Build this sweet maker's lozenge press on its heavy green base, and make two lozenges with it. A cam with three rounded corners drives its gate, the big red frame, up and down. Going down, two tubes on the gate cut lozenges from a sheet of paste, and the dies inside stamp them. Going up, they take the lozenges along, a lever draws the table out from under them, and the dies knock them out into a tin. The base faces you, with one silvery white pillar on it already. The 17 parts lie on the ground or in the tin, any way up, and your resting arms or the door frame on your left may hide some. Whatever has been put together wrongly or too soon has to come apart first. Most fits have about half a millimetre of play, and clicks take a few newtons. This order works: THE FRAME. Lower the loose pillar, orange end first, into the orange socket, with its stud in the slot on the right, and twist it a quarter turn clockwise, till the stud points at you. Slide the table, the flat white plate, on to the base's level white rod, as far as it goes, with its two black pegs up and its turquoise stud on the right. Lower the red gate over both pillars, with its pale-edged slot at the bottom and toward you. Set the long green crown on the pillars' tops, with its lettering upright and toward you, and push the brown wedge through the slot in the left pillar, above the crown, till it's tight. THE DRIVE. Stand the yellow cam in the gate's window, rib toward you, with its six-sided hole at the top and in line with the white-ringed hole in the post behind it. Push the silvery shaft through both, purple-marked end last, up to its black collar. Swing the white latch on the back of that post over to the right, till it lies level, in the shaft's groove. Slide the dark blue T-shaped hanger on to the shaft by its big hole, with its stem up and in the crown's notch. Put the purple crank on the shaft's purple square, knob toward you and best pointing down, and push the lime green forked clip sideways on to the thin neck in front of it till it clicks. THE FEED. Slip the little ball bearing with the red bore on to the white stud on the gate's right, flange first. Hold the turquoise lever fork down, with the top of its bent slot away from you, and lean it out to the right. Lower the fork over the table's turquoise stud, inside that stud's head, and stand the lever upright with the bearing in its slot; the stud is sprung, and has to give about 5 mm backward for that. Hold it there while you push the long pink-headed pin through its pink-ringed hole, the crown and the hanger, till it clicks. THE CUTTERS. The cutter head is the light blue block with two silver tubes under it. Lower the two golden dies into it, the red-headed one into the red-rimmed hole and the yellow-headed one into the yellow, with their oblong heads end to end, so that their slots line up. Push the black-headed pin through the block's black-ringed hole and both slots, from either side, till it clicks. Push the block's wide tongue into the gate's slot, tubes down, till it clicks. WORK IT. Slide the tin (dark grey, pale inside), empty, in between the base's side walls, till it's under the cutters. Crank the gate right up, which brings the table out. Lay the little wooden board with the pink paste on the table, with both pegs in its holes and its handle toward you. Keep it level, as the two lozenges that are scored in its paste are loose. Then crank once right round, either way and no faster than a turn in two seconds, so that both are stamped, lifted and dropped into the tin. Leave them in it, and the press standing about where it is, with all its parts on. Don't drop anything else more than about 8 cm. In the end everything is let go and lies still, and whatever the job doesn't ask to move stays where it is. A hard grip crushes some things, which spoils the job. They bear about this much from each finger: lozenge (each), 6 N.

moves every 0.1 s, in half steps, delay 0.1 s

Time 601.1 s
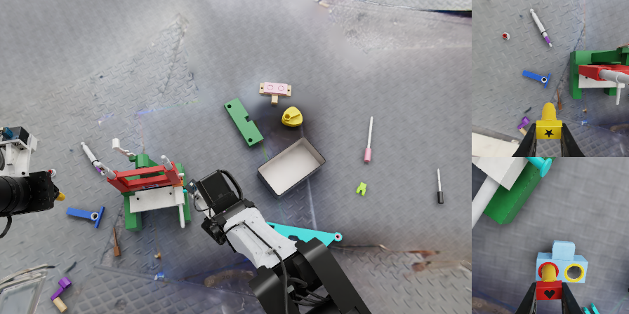C568 R492702289483597520569497572025 L410653293498596527599498514025

R503508497
R501502496
hold
R499504498
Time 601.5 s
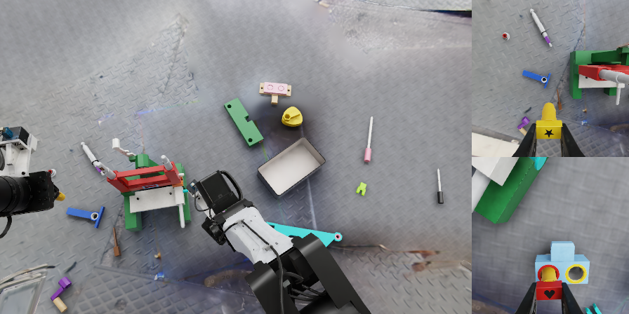C568 R492703289485597519570497571025 L410653293498596527599498514025

R499508498
R499510498
R499512498
R498510499
